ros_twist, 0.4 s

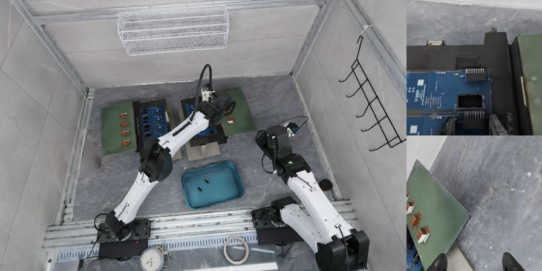R 283 -273 179, 76 -2 -64, -52 -60 -60, 49. L 470 -60 129, 69 12 -71, 14 -99 -3, 33. Camera -112 -12 973, 47 -2 -88, -8 -100 -1

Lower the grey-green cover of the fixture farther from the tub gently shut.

right_twist: {linear: {x: 0.001, y: 0.120, z: -0.144}, angular: {x: 1.07, y: -0.43, z: -0.57}}
right_gripper: {position: 0.055}
left_twist: {linear: {x: -0.067, y: 0.074, z: 0.061}, angular: {x: -0.39, y: 0.03, z: 0.36}}
left_gripper: {position: 0.033}
